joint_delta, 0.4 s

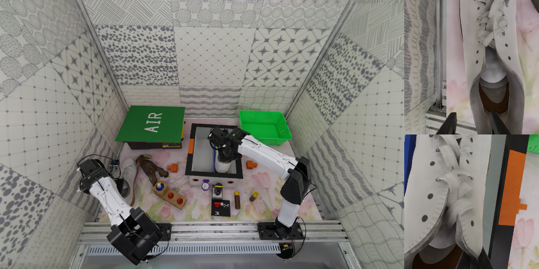R joints 47 106 100 -77 23 38, 306 -80 178, 35 -18 -92, 8 -97 23, 8. L joints 48 61 51 -60 2 46, 156 467 135, 25 21 -95, 6 -98 -21, 36. Camera -132 80 886, 63 -2 -77, -1 -100 2

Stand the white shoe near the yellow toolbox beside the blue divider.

R498499469534504497492 L500500500500500500499
